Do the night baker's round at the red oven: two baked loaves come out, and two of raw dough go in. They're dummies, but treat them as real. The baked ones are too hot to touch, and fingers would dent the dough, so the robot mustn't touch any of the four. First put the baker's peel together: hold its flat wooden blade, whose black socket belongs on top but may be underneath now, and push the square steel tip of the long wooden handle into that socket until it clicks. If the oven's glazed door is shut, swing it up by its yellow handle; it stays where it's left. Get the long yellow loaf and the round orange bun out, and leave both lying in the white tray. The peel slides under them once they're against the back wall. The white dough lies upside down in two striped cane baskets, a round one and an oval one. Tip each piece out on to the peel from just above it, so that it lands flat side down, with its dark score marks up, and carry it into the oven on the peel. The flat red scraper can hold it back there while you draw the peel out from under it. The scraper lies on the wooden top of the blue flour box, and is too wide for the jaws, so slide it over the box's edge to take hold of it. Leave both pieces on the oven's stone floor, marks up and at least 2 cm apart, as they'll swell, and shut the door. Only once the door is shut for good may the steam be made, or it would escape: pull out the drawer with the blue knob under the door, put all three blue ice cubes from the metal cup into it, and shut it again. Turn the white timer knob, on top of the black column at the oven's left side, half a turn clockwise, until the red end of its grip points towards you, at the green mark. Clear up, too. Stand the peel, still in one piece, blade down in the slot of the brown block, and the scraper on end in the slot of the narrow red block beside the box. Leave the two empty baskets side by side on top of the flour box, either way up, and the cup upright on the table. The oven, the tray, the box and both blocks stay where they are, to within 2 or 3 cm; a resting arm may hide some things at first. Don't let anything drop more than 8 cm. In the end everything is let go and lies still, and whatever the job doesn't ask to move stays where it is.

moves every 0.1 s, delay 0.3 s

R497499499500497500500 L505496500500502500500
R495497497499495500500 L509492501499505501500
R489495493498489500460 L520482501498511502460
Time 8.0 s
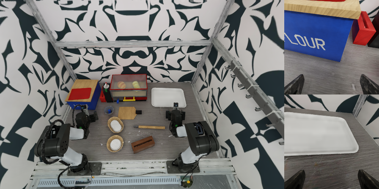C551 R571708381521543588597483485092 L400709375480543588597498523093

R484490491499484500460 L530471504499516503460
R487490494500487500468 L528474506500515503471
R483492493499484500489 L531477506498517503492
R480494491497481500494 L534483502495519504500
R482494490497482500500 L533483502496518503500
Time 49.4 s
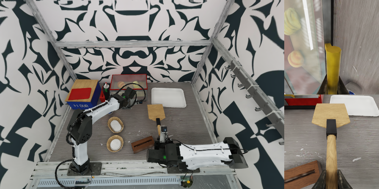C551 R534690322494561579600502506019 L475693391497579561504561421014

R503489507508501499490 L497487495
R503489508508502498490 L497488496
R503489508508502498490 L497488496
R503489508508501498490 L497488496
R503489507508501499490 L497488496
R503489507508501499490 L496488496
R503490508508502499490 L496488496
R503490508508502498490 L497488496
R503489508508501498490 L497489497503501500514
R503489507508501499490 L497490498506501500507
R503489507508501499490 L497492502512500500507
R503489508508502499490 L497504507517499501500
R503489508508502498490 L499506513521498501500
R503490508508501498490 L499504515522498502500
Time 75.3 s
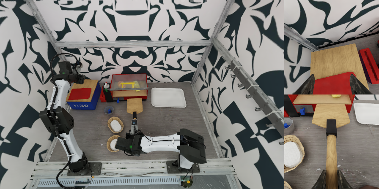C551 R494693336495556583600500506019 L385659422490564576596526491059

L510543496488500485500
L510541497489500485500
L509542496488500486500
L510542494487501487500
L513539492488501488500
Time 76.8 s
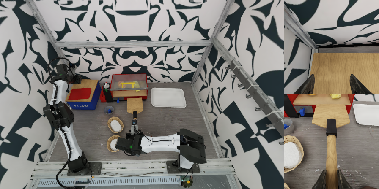C551 R494693336495555583600499506019 L372671431492565576600509503059

L520534486487504491500
L520534486487504491500
L520534486487504491500
L520534486487504491500
L520534486487504491500
L520534486487504491500
L519534486487503491500
L516533486487502493500
L511528487488501494500
L508521488490501496500
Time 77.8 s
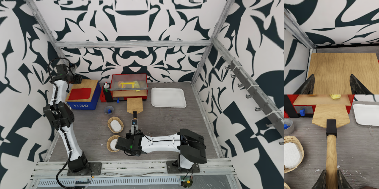C551 R494693336495555583600499506019 L373672431495565576600506501059

L508517489492501497500
L508513490493501497500
L507512490493501497500
L507512490493501497500
L507512490493500498500
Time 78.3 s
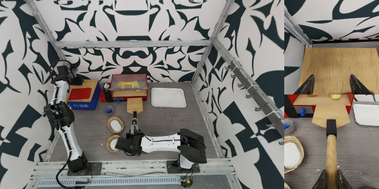C551 R494693336495555583600499506019 L374677430498569572600502501059

L507511490493500498500
L506511490493500498500
L506511490493500498500
L506511490494500498500
L506511490494500498500
L506511490494500498500
L506509491494500498500
L505507491495500498500
L505507492495501499500
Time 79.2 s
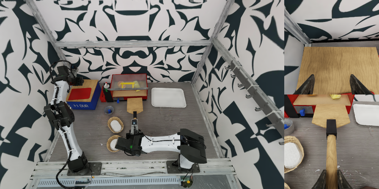C551 R494693336495555583600499506019 L375678430498570572600502501059

L505507492495501499500
L505506492495501499500
L505506492495501499500
L505506492495501499500
L505506493495501499500
L505505493496500499500
L505505493496501499500
L505505494496501499500
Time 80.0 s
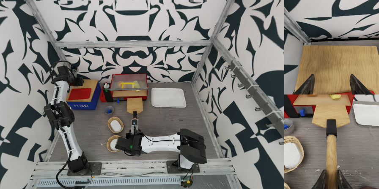C551 R494693336495555583600499506019 L375678429499570571600501501059

L505505494496501499500
L505505494496501499500
L505505494496501499500
L505505494496501499500
L505505494496501499500
L505505494496501499500
L504504494497501499500
L504502496
L503501498
L503500498
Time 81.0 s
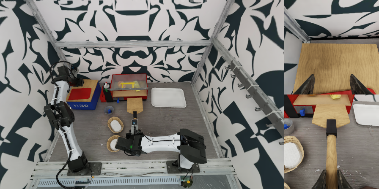C551 R494693336495555583600499506019 L375679428499572570600500501059

L503500498
L503500498
L503500498
L503500498
L503500498
L503500498
L503500498
L503500498
L503500498
L502499498
L501497499
L500496499
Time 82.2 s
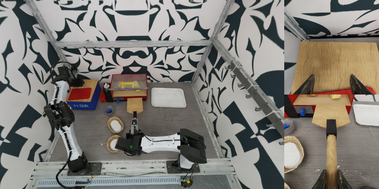C551 R494693336495555583600499506019 L376680428500573569600500500059

L500496499
L500496499
L500496499
L500496500
L500495500
L500495500
L500495500
L500495500
L500495500
L500495500
L499495500
R499500504 L499495500
R499500508 L500495500
R499500516499501500490 L499495500
R497500522 L500495500
R494500517 L500495500
R491501515498498502490 L500495500
